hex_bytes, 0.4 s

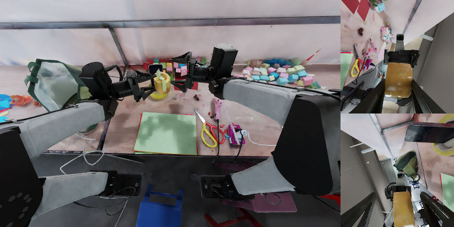R 6 311 357, -95 13 29, 4 96 -29, 92. L -65 310 302, 95 4 32, -7 -95 32, 48. Camera 556, -1 88 47, 100 1 0

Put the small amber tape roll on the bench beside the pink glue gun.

6E781A8A47D86DD7EC0007F18088078067EE806F14
